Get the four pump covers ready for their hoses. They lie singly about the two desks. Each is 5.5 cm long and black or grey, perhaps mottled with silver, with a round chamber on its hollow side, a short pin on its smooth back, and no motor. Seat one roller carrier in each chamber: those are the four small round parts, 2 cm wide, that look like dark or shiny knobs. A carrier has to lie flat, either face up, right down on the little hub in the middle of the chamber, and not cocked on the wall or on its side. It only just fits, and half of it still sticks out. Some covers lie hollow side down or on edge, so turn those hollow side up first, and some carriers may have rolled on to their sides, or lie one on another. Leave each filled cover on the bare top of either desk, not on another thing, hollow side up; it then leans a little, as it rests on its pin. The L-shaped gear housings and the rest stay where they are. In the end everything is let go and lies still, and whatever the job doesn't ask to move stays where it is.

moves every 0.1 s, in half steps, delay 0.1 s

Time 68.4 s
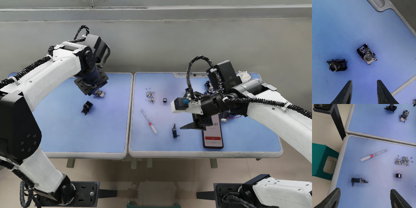C563 R515641303433575500489491599073 L436657341481597517569501572037

R525508484491510431500
R525560494489512429505
R522584506491512427505
R521588510499512432500
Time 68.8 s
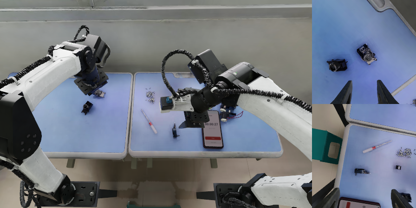C563 R514640302457590499487495599076 L436657341481597517569501572037

R519580515505512434500
R519578513509510436500
R519576513509510436500
R521576510511508437500
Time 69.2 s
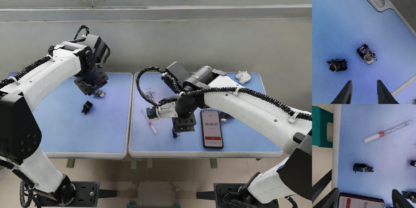C563 R513654303485599498487500599078 L436657341481597517569501572037

R524572508510508439500
R528548504509508453500
R528538504509508459500
R528530504509506461500
